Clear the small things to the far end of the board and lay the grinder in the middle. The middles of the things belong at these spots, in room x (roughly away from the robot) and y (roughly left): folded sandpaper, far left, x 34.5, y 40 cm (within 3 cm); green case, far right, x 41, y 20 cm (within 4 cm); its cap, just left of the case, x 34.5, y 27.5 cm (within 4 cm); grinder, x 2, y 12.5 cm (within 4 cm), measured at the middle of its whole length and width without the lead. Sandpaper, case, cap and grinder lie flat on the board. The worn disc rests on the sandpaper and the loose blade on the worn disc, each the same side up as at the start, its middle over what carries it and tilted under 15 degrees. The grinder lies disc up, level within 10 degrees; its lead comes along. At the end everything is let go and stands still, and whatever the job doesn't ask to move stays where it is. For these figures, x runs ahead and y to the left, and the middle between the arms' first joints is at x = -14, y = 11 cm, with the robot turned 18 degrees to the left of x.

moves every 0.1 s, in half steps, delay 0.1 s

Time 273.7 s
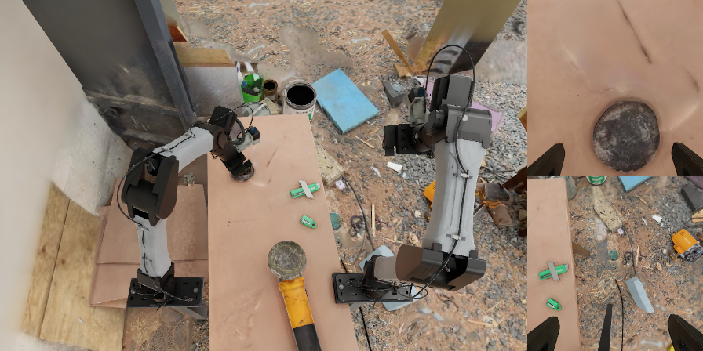C560 R580664368500589546600500500092 L475729396531593519556498417091

L494472486509506496500
L496472491507506498500
L497472497507506498500
L498472499507504496500
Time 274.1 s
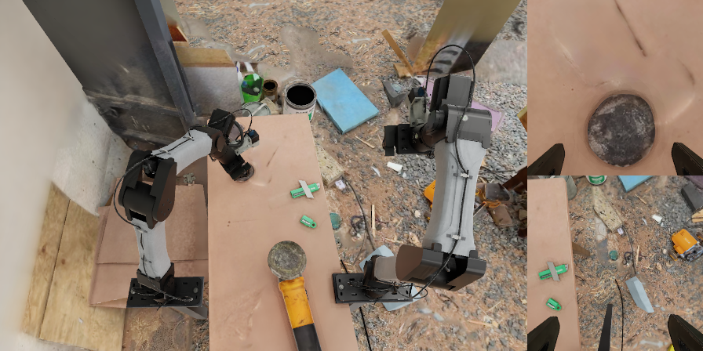C560 R580664368500589546600500500092 L474729394531593519555499417091

L498472499507504496500
L498472499507504496500
L498472499507504498500
L498476499507504498500
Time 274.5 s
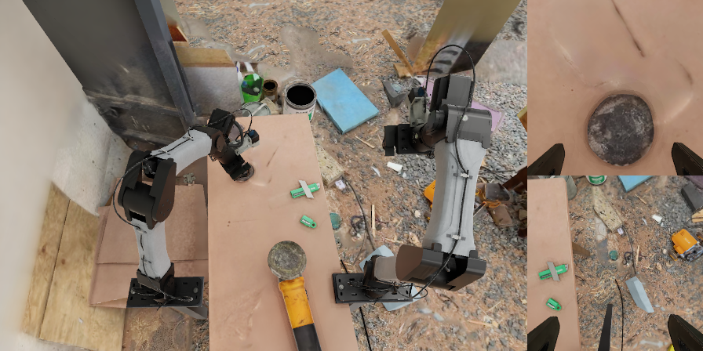C560 R580664368500589546600500500092 L474727394532592520554499416091

L496486499
L497496497
L496502499
hold
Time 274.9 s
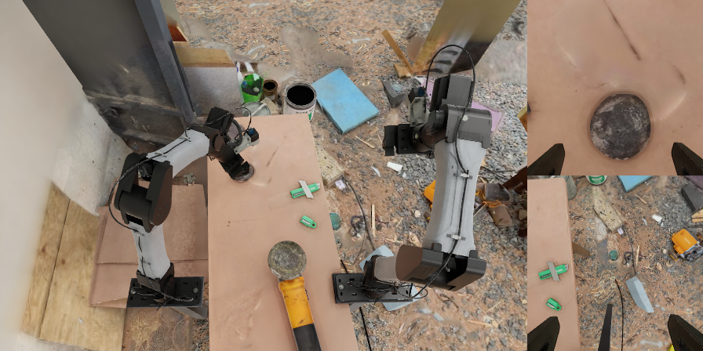C560 R580664368500589546600500500092 L474725394533592522553501415091

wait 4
L500508500
L500516500500498500500
L501534498498498501500
L501544498495496503500
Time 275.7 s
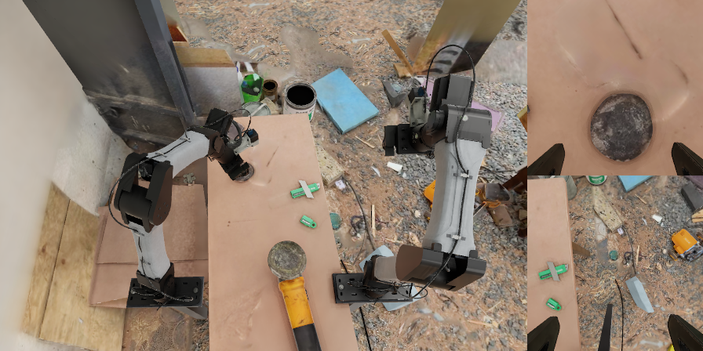C560 R580664368500589546600500500092 L474727394534591523553502415091

L501542496493496502500
L502550494491496504500
L502556494490496506500
L502560492488496505500
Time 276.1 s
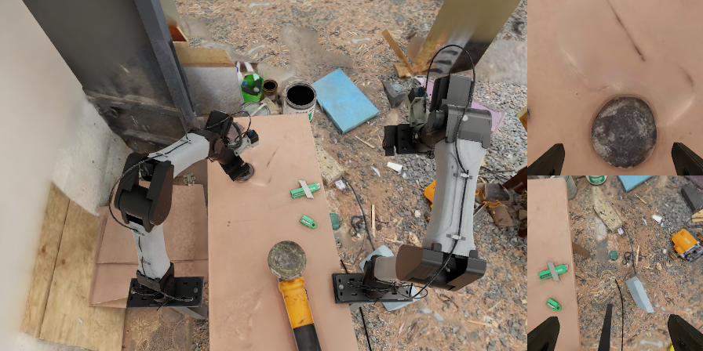C560 R580664368500589546600500500092 L474729395534591524553503415091

L502558492488496505500
L502552492490496506500
L502550492490496506500
L502550492490496506500
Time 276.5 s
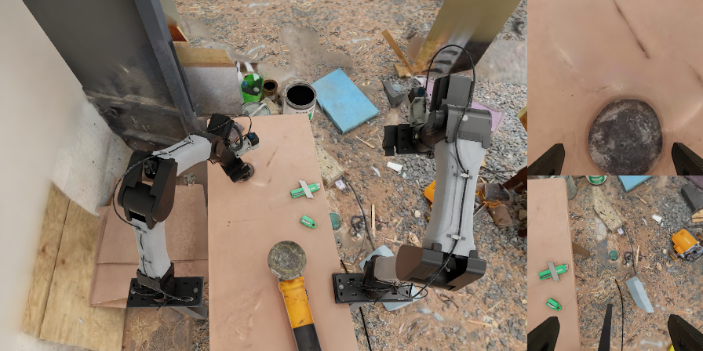C560 R580664368500589546600500500092 L474732395534591523553502415091

L502552492491496504500
L500546492490496506500
L501540490490496506500
L501536490491496504500
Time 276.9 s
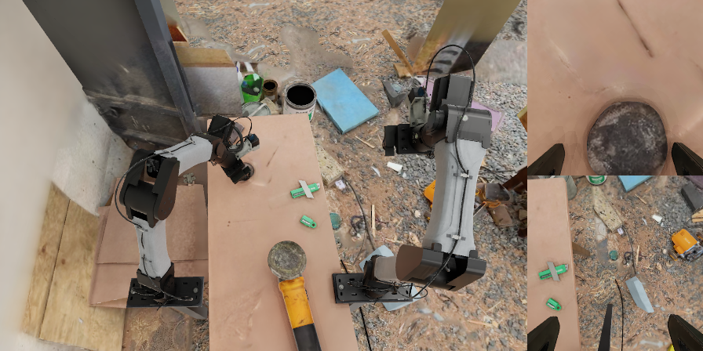C560 R580664368500589546600500500092 L475734395534591523553502416091

L500534492493496504500
L500534492492496506500
L501532490490498506500
L500528494493498504500
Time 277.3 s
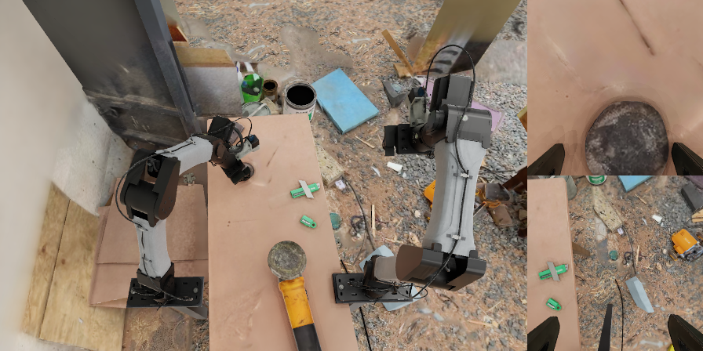C560 R580664368500589546600500500092 L474737395533592522554500416091

L501514496
L502504499
L502502499
L502502499
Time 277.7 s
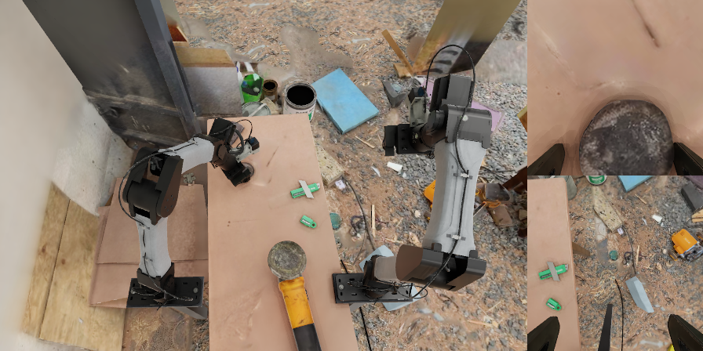C560 R580664368500589546600500500092 L474738395532592521555500416091

hold
hold
hold
hold
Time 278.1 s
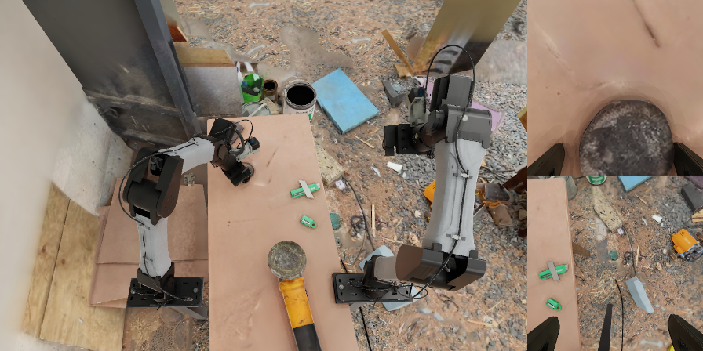C560 R580664368500589546600500500092 L474738395532592521555500417091

hold
L502502499500500500461
L502502499500500500461
L502502499500500500481
L502502499500502500480
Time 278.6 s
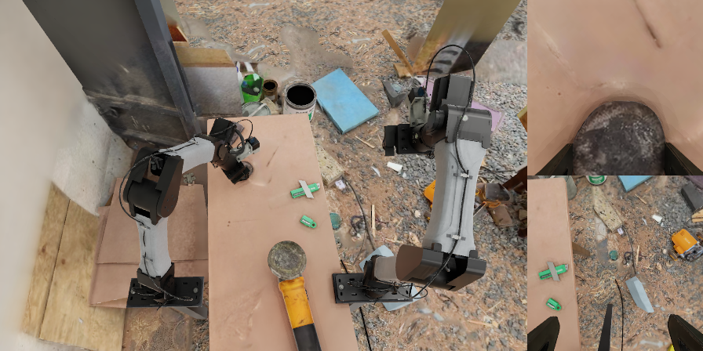C560 R580664368500589546600500500092 L474738395531593521555500417073

L502502499500502500480
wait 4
L505486504503500497490
L508472508505500495490
L509444513508496494490
L512418518510492493490
L503394532512482493490
L497372547514474494490
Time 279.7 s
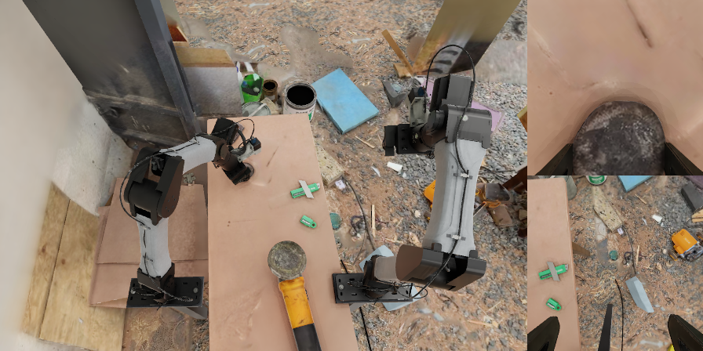C560 R580664368500589546600500500092 L475737393530594517556497418073

L483376574516470494490
L470392593516466496490
L459422601513464499490
L444458603505462504490
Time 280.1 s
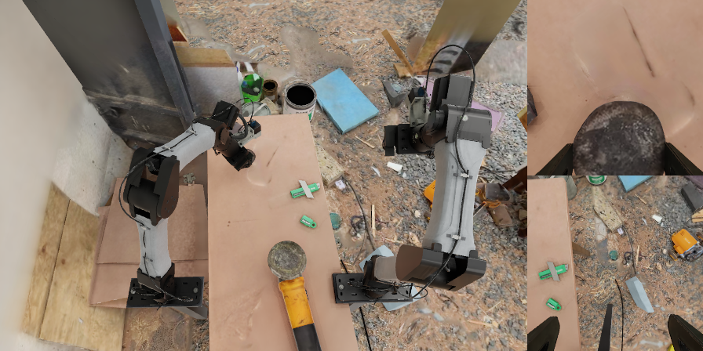C560 R580664368500589546600500500092 L476722403530592524566498424073

L439484597501462504490
L443486598503464503490
L447474601508464502490
L448468602512464501490
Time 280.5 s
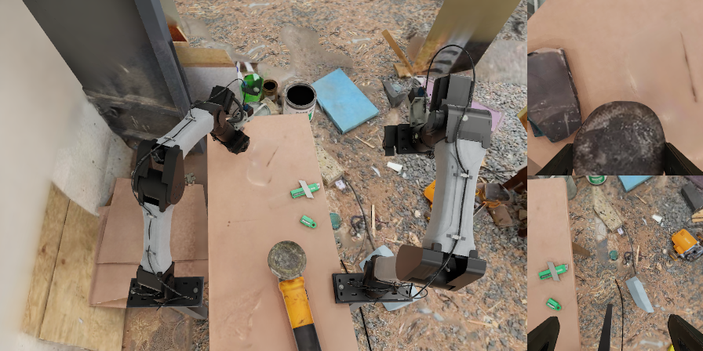C560 R580664368500589546600500500092 L471725416525594524576497435073

L447476599512464501490
L445486591510466503490
L450490567507472504490
L455500548507474504490
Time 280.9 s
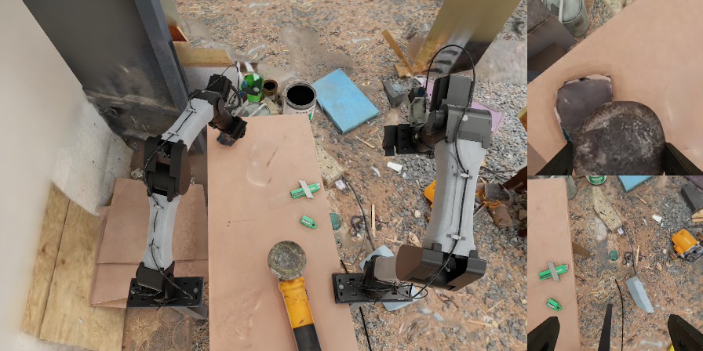C560 R580664368500589546600500500092 L467726428521594529584498446073

L463502535508476502490
L465502536510478503490
L466504532508480502490
L466504526508482502490
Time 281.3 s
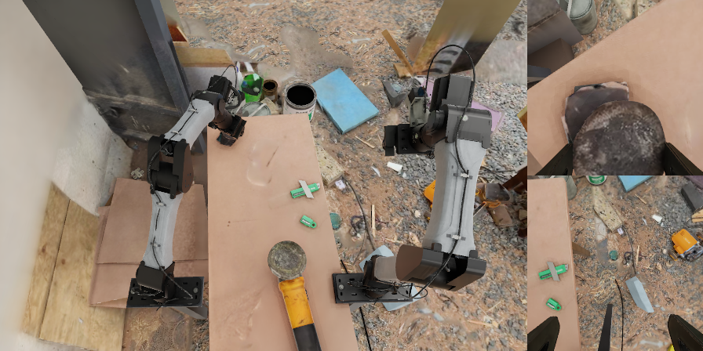C560 R580664368500589546600500500092 L466730431519594530587498451073

L466500524508484502490
L466500517505488504490
L465506513503490503490
L466512511503490503490
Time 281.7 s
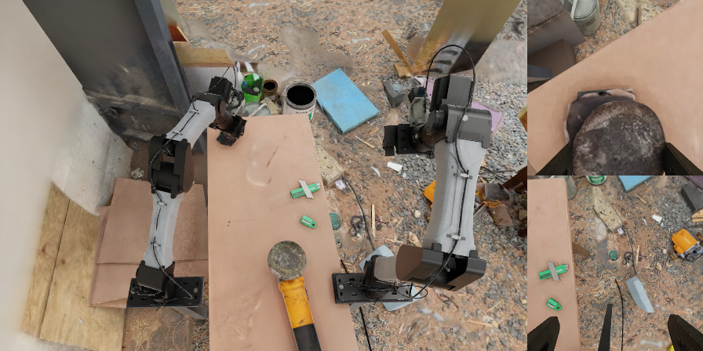C560 R580664368500589546600500500092 L466731432519593532589498454073

L466514511503490505490
L464508509503490505490
L466500511503490505490
L464498509503492505490
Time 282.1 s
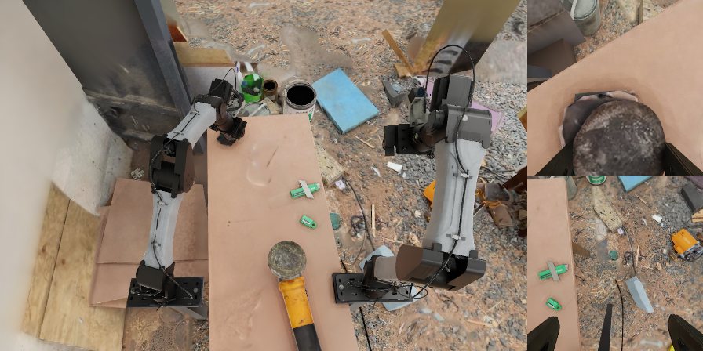C560 R580664368500589546600500500092 L466734433518593532589498454073

L464498509503492505490
L465498507503492505490
L465498507503492505490
L467498505501492504490
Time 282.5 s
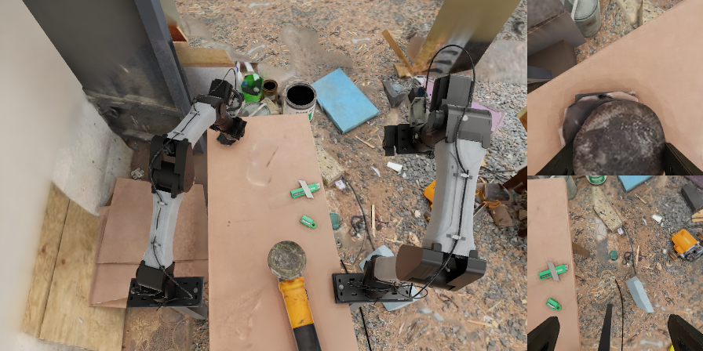C560 R580664368500589546600500500092 L466734433519592533589499454073

L470498504499492504490
L470498504501492504490
L470498502501492504490
L470498502499492504490
L472498503499492504490
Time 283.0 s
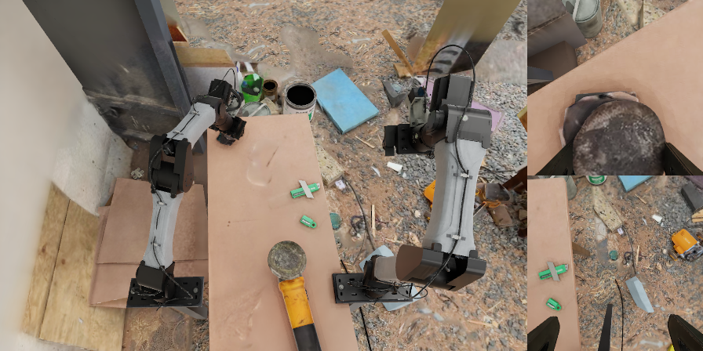C560 R580664368500589546600500500092 L466734433519592534589499454073

L473498501499494504490
L475498501499494504490
L475498501499494504490
L475498501499494504490
L483494501499494504518
L492492500499494504518
L495490503501494502513
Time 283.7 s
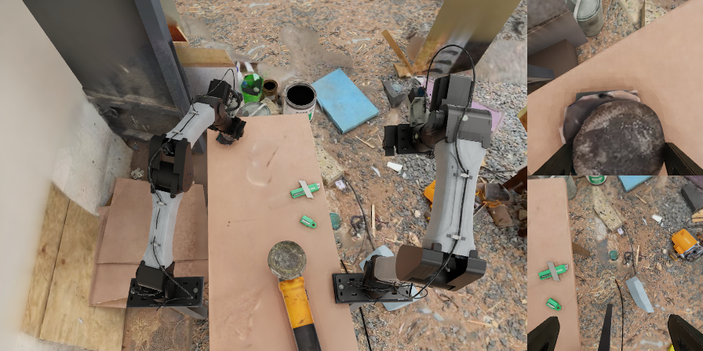C560 R580664368500589546600500500092 L463734433516593533590500456089

L507488506
L516472509507500498500
L518458516509502496500
L524430517514500494500
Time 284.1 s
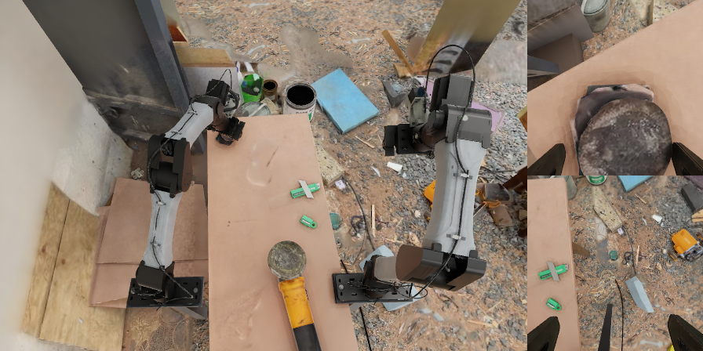C560 R580664368500589546600500500092 L462734433514593533591501458090

L530404519517500492500
L546392500517494492500
L562384486519488493500
L576390465517484492495
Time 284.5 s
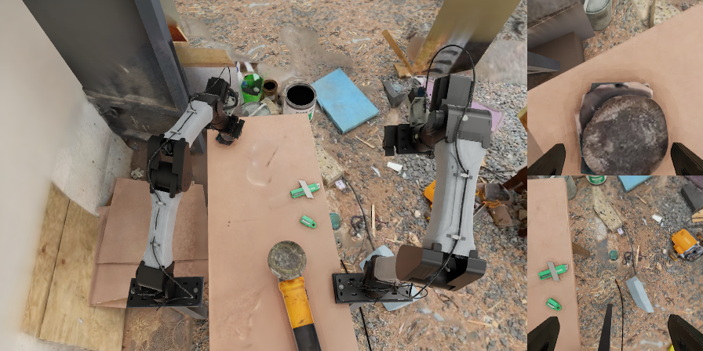C560 R580664368500589546600500500092 L462730433512593534593502463090

L586402445512482493495
L586424439510480493492
L578440439508478494495
L575448442510476493492
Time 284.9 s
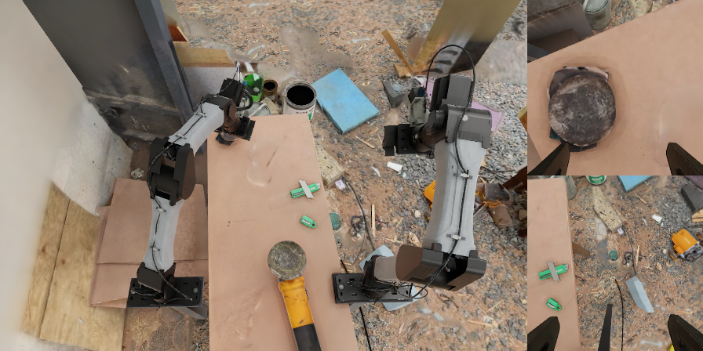C560 R580664368500589546600500500092 L474725422509594534596502471080

L575446446512474493494
L579442448515474492492
L581440448517474490495
L579440448517474490492
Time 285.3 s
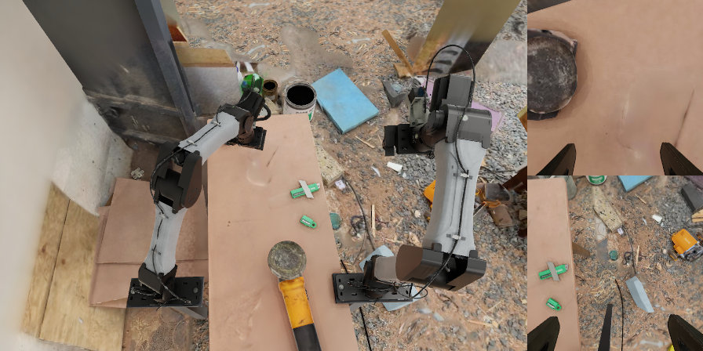C560 R580664368500589546600500500092 L484725412503594535598503483070

L579442449518472488494
L577444449518472488492
L576446444517472490495
L576446444515472490492
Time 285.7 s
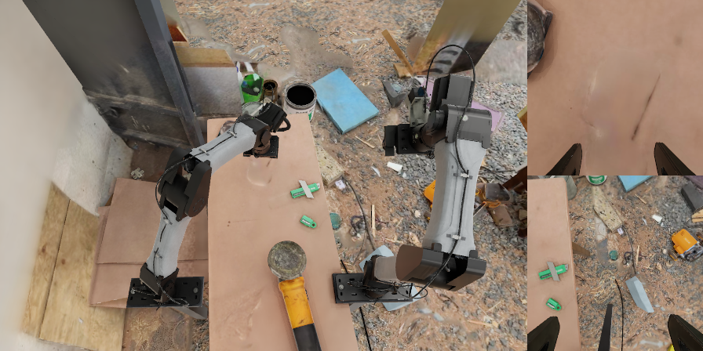C560 R580664368500589546600500500092 L494725403499592538600504495060

L575448442515472490494
L577446447516472488492
L582446452518472486495
L588450454518472486492
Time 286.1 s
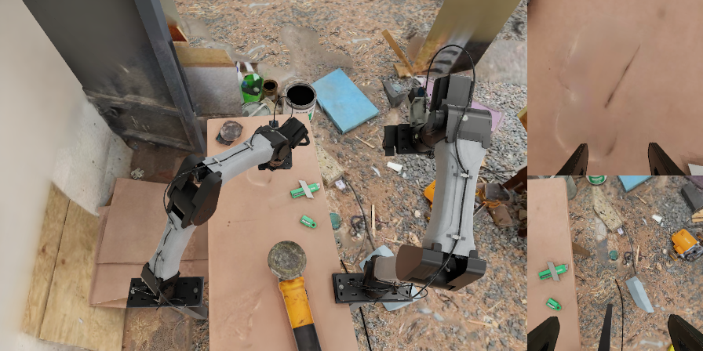C560 R580664368500589546600500500092 L503723392493591540600504508050

L586464452516472488494
L583480449513472489492
L582486446513472489495
L582486446513472489492
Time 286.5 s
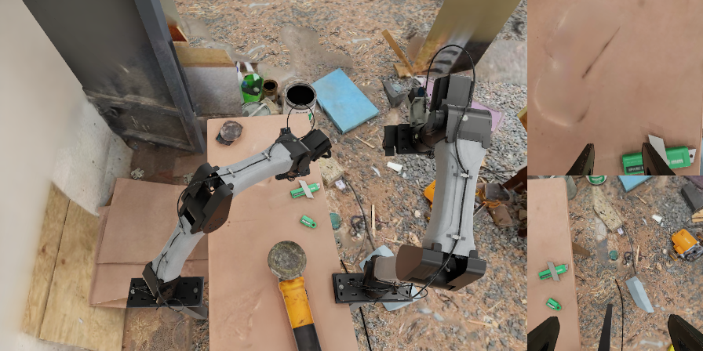C560 R580664368500589546600500500092 L514721382488590542598503520039

L581486450514474487494
L564484466514480487500
L553492473511482489500
L546496478511484491500
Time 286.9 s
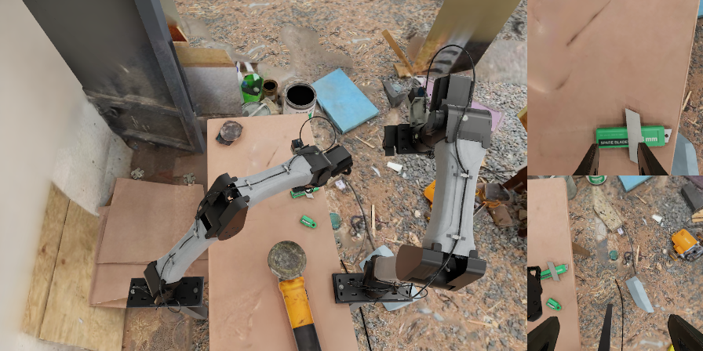C560 R580664368500589546600500500092 L522722376485589544595501531034

L543502479509488490500
L542502475508492492500
L538496477508494494500
L533494484508496494500
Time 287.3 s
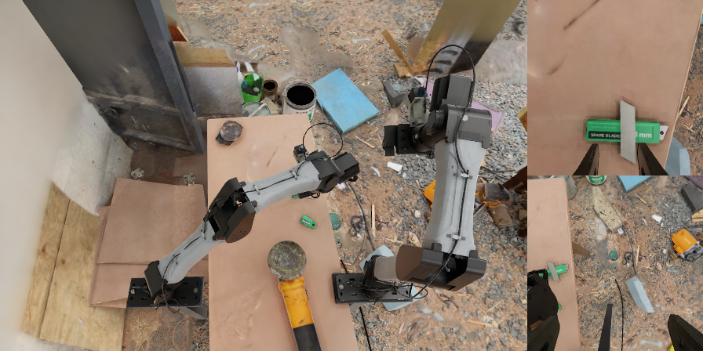C560 R580664368500589546600500500092 L525726373482588544593500538034

L528496489506500493500
L524498490506502493500
L522502489505504495500
L518506488505504497500
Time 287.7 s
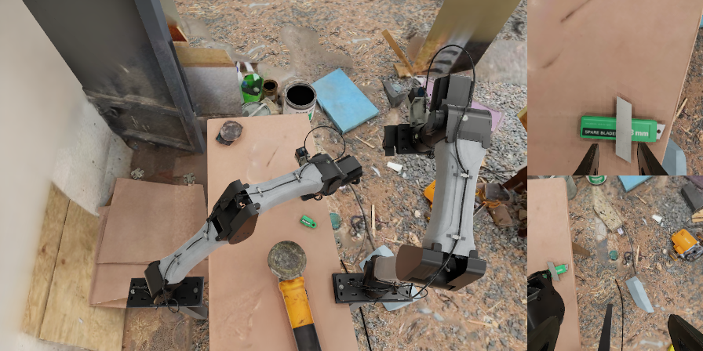C560 R580664368500589546600500500092 L526728373483588545592498539034

L518500486505504497500
L518492486505504497500
L520488487505504497500
L520488487504504495500
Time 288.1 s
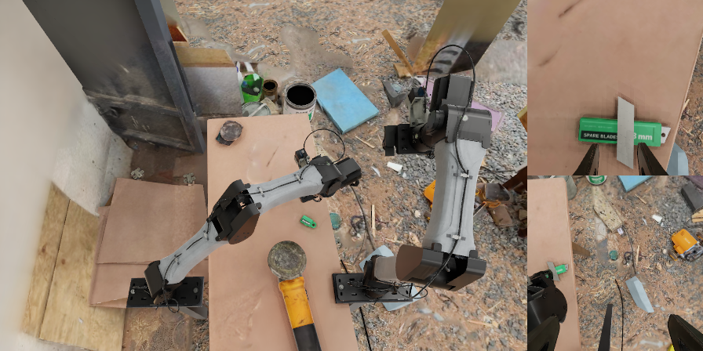C560 R580664368500589546600500500092 L526729373482588545592499540034

L520486487504504495500
L520488487503504497500
L518488488503504497500
L514488496
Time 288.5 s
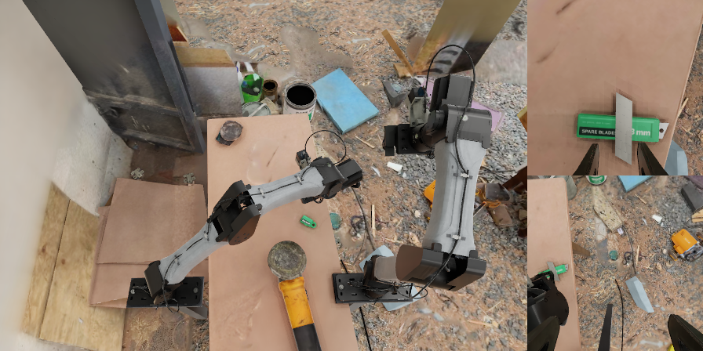C560 R580664368500589546600500500092 L528729371483588545592498538034

L508488502
L504488507
L505490505
L501492504
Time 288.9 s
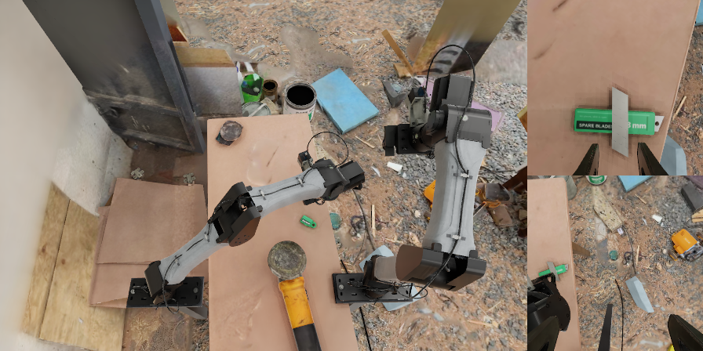C560 R580664368500589546600500500092 L529728371484587546593497538034

L499496502
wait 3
L504506493
L509512484
L509526482
L509536482
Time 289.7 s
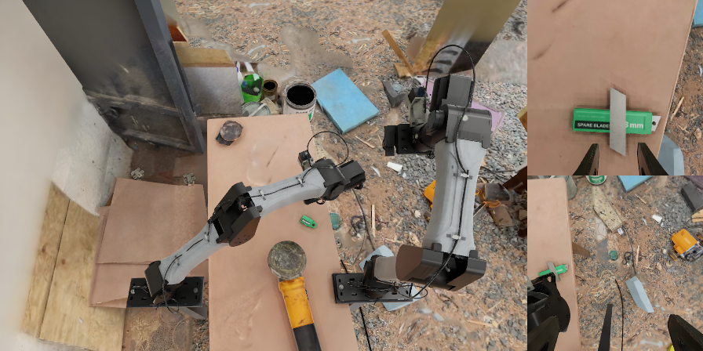C560 R580664368500589546600500500092 L530728371486587547592495538034

L503546482
L497548482498502508500
L494544486498502508500
L491544489496502507500
